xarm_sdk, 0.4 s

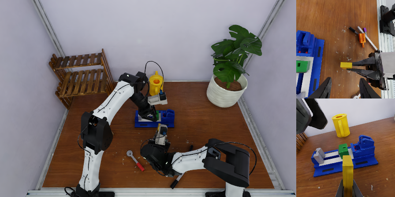R 289 2 106, 97 -3 -25, -8 -98 -19, 12. L 332 21 191, -25 -59 -77, -94 -2 33, 46. Camera -108 43 882, 63 1 -78, 0 -100 -1
right.set_servo_cartesian([288.7, 2.5, 106.0, -142.9, -71.6, -40.2])
right.set_gripper_position(111)
left.set_servo_cartesian([332.4, 21.2, 190.9, 156.8, -33.2, -75.3])
left.set_gripper_position(431)

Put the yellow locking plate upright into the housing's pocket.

right.set_servo_cartesian([293.5, 4.0, 121.0, -128.5, -72.5, -54.0])
right.set_gripper_position(0)
left.set_servo_cartesian([329.7, 18.1, 186.8, 155.8, -32.0, -75.4])
left.set_gripper_position(422)
